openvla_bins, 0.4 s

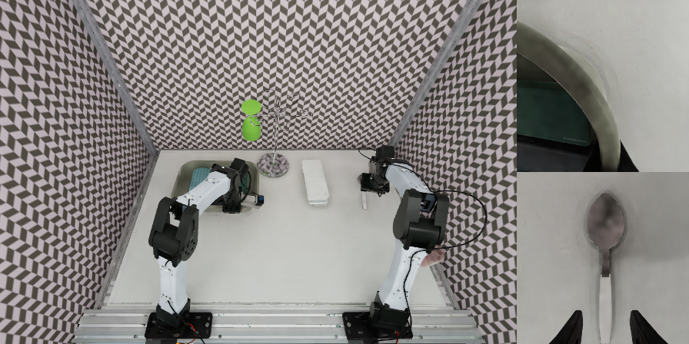R 456 71 1025, 7 36 93, 98 14 -13, 43. L -91 143 961, 3 53 85, -2 85 -53, 9. Camera 897, 0 -63 -77

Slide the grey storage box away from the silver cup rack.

128 128 128 128 128 128 116 159 143 115 127 126 127 0
